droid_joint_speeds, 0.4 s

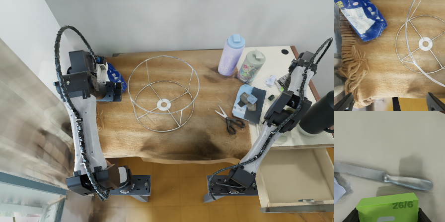R joints -34 141 131 -61 11 30, 447 -561 75, 16 -33 -93, -91 -42 -1, 68. L joints 12 77 99 -83 7 12, 278 270 311, 49 -2 -87, -2 -100 0, 93. Camera -127 36 914, 48 2 -88, 1 -100 -2

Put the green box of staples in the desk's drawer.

[-0.09, -0.73, -0.64, 0.06, -0.16, -0.48, 0.31, 0.00, 0.00, 0.00, 0.00, 0.00, 0.00, 0.00]
